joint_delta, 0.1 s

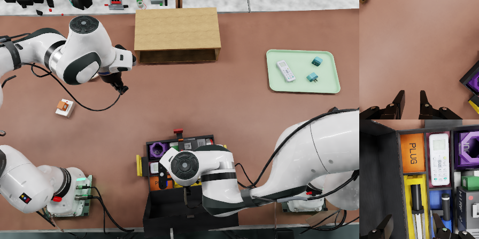R joints 51 8 38 -130 -6 134 1, 5 -6 163, 0 -3 -100, 100 6 0, 61. L joints -40 -17 1 -139 1 121 4, 346 254 271, -1 1 -100, -70 -71 0, 26. Camera -57 17 1048, 33 0 -94, -2 -100 0

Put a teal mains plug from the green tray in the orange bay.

R461504468504503502470499 L500500500500500500500499
